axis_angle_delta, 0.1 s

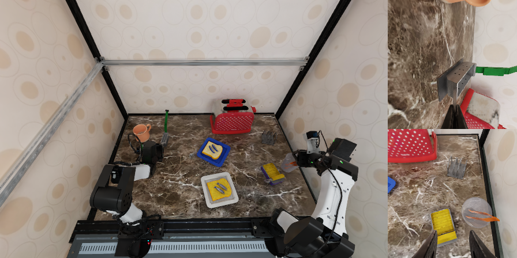R 257 -418 242, 71 -1 -71, -1 -100 0, 39. L 411 251 91, 87 -13 -48, 47 -7 88, 4. Camera -121 66 879, 64 -1 -77, -1 -100 0

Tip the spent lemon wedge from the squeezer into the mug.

right position: 0.0 0.0 0.0; rotation: 0.38 -0.90 0.19 0.1; gripper: 4.0
left position: 0.2 0.1 -2.9; rotation: -0.17 -0.69 0.70 2.0; gripper: 0.0
